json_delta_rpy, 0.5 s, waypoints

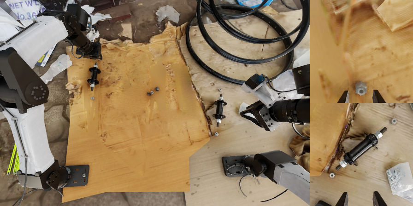R 180 -313 139, 27 18 -94, 52 -85 -1, 32. L 533 273 23, 24 -4 -97, -16 -99 0, 31. Camera 76 7 547, 35 -2 -94, -5 -100 1

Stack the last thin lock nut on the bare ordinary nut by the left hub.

{"right": {"position": {"x": -0.1, "y": 0.0, "z": 0.0}, "grip": 0.35}, "left": {"position": {"x": 0.5, "y": 0.5, "z": 72.7}, "rotation": {"roll": -0.8, "pitch": -4.4, "yaw": -1.3}}}
